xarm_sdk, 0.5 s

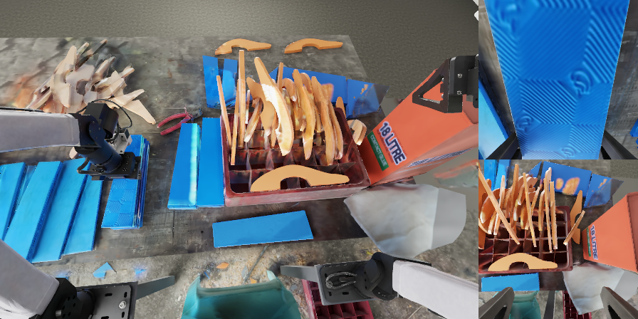R 272 -357 443, 50 -1 -87, -2 -100 0, 92. L 317 288 73, -1 -1 -100, -4 -100 1, 70. Camera 63 2 688, 42 -8 -90, -8 -100 5
right.set_servo_cartesian([271.6, -356.5, 442.6, 179.8, -29.7, -1.1])
right.set_gripper_position(850)
left.set_servo_cartesian([316.5, 287.6, 72.9, 179.6, 0.7, -2.0])
left.set_gripper_position(650)

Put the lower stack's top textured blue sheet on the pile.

right.set_servo_cartesian([271.6, -356.4, 442.7, 179.9, -29.7, -1.1])
left.set_servo_cartesian([318.9, 287.7, 72.8, 179.5, 0.1, -2.2])
left.set_gripper_position(332)
